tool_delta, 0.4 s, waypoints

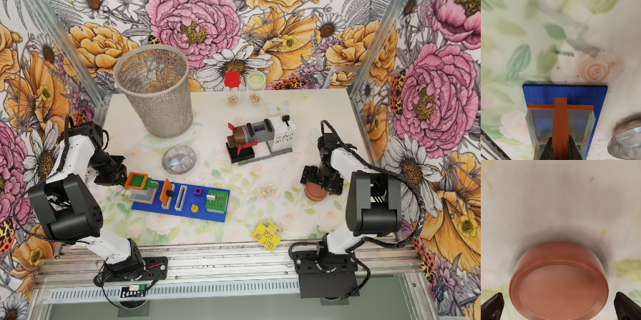R 285 904 416, 0 100 0, 94 0 -34, 95. L -393 832 404, 16 99 -4, 15 1 99, 12. Camera 937, 0 86 51, 100 0 0

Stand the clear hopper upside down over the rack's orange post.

R501500516500500500499 L507505531499501501488
